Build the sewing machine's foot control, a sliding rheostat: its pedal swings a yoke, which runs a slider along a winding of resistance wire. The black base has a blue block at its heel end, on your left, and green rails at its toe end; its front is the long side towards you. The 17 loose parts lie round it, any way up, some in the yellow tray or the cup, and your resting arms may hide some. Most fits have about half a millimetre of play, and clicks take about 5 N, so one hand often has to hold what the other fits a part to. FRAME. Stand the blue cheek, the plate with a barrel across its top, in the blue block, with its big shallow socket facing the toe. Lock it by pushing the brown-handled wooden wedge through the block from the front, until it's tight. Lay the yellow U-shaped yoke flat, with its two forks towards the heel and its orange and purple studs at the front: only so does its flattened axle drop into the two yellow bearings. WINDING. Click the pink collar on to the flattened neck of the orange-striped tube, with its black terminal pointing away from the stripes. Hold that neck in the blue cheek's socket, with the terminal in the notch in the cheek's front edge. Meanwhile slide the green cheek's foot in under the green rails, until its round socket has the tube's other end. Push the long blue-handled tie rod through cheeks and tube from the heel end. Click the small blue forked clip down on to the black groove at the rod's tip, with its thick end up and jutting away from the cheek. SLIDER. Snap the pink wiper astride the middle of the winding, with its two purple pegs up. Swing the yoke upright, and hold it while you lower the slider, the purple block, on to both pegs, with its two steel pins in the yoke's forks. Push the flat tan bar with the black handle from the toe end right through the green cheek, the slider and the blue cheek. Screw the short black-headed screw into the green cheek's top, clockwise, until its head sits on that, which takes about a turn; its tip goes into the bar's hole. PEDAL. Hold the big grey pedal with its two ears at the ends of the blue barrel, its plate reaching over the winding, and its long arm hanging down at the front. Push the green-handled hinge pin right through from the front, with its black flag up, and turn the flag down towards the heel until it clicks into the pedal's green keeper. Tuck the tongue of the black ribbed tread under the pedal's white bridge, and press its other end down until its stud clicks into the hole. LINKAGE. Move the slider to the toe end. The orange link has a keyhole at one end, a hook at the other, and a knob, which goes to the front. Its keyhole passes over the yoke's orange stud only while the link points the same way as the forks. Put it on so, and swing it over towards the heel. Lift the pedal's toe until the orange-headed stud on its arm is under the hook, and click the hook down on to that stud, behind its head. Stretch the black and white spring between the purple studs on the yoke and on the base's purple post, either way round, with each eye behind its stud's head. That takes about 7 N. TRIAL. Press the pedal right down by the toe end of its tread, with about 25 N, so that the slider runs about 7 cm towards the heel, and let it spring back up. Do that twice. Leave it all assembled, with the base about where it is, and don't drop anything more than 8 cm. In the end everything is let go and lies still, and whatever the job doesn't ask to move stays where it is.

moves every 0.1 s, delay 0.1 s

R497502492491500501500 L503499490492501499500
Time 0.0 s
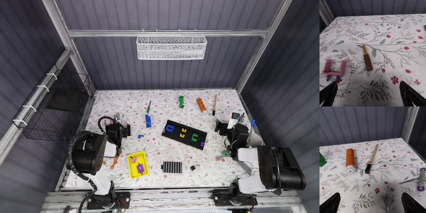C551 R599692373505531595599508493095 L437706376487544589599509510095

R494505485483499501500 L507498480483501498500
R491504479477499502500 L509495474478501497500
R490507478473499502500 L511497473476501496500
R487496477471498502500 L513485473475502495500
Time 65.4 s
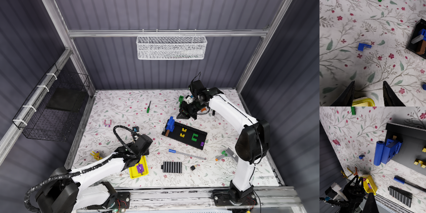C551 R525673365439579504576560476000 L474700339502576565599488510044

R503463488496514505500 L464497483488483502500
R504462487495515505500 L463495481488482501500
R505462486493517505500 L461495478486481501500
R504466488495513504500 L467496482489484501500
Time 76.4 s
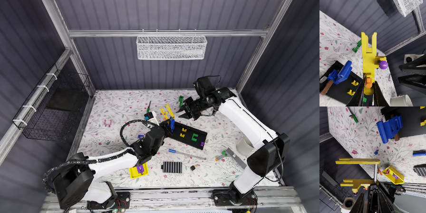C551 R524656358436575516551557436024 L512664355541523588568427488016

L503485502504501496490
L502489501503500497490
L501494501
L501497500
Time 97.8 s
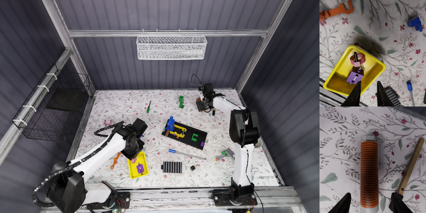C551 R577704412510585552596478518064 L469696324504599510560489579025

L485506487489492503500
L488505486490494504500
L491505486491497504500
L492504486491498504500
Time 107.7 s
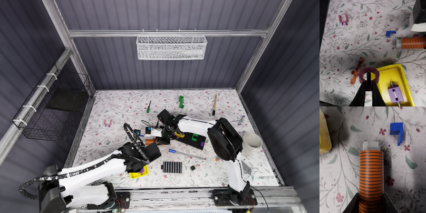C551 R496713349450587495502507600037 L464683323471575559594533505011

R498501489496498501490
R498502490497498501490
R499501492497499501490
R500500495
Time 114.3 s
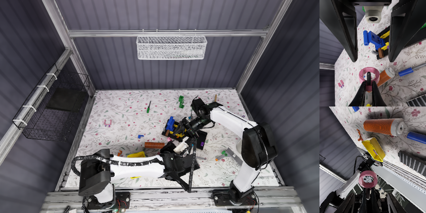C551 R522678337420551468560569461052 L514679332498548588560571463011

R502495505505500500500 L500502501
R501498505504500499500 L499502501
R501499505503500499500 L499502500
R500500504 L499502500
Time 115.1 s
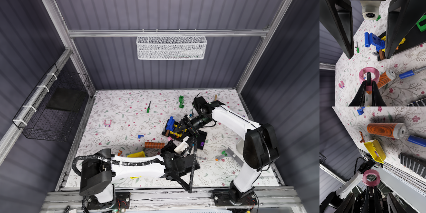C551 R523676339420552471560571464052 L514678332497546589560572465011

hold
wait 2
R492504500501501501500
R485507500
R484508500501502501500
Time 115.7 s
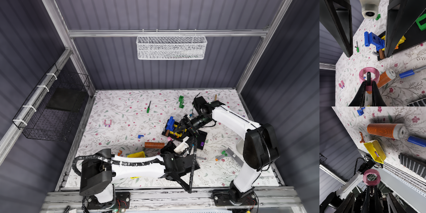C551 R523676339420552471560571464052 L514679332497546589560572464011

R484509496
R487509496
R490508496
R491506496
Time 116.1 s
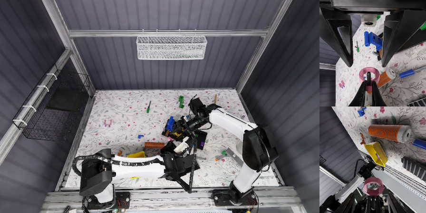C551 R518679339420552472559572464052 L514679332497546589559572464011

R494504496
R495504495
R495505493499500500500
R495506491
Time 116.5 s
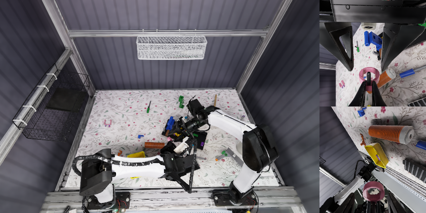C551 R516680338419552473559572464052 L514679332497546589559572464011

R496505492
R498504495
R499502497
R499501497
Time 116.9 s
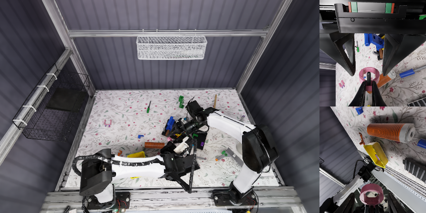C551 R515681337419552472559572464052 L514679332497546589559572464011

R500501497
R500501496
R500501497
R500501498
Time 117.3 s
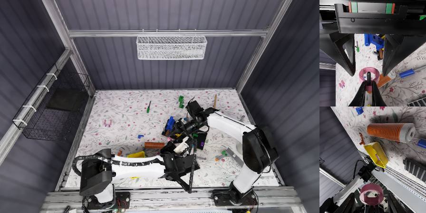C551 R515681336419552472559572463052 L514679332497546589559572464011

hold
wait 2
R499501499
R497501499499499501500
R498501499
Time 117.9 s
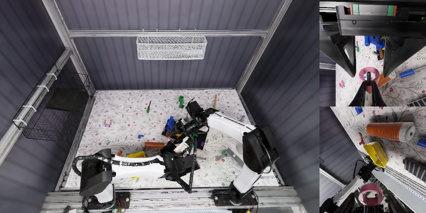C551 R515682336419552472559572463052 L514679332497546589559572464011

hold
hold
hold
R499500500499500501460
R499501500499500501460
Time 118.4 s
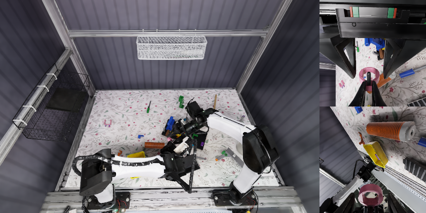C551 R515682336419552472559572463043 L514679332497546589559572464011

R499501500499500501467
R499501500499500500467
R499501500499500500467
hold
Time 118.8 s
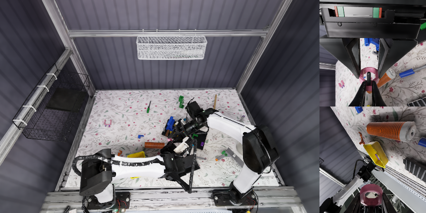C551 R515682336419552472559572463034 L514679332497546589559572464011

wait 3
L500500501500500500514
L500500501500500500510
L501500501500500500508
L501500501
L501500501
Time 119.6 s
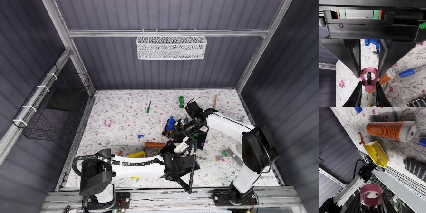C551 R515682336419551471559571462034 L514679332497546589559572464021

L501500501
L497497493500499500500
L495494487500498501500
L493492483500497502500
L494490488501497501500
L496490491
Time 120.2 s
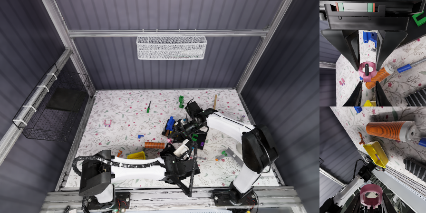C551 R515682336419551471559571462034 L513679328497547588559572463021

L498492493501498500500
L502491492
L503491492501500500500
L503492493
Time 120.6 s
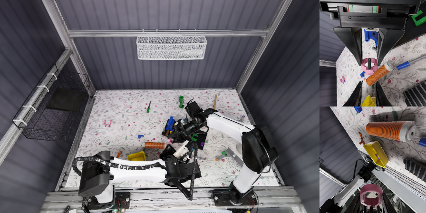C551 R515682336419551471559571462034 L513677326496548588560572464021

L503493493502500500500
L503494494
L503495497
L502496499
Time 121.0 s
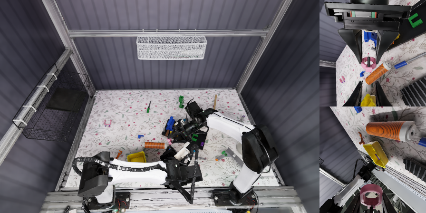C551 R515682336419551471559571462034 L514675323498548588560571463021

L501496500
L501497500
L501496500
L502496500
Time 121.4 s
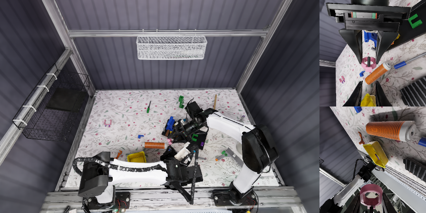C551 R515682336419552471559571462034 L514675323497547588561571464021

L501497500
hold
hold
hold
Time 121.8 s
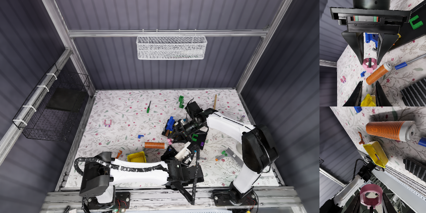C551 R515682336419552471559571462034 L514674323497546589560572465021

hold
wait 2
R508501502509498499490
R515504503517496498490
R523505503524495496490
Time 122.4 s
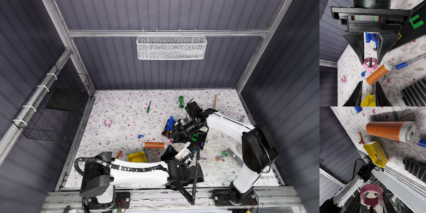C551 R515682336420552472560573466034 L514674323497546589560572465021

R529506500528494494490
R533508499528494493490
R534511499528494491490
R535512499528493490490
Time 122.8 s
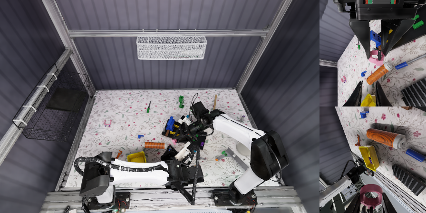C551 R521682336423561482563577490034 L514674323497546589560572465021

R536513499527493489490
R536512500526493487490
R535511500525493486490
R535510498524493485490
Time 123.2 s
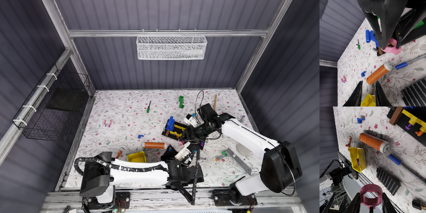C551 R530682335429570494569571515034 L514674323497546589560572465021

R536509497523494484490
R536508496523495483490 L496505497493501505500
R536507496522495482490 L492509493486502510500
R536505495521497482490 L490515496478503513500
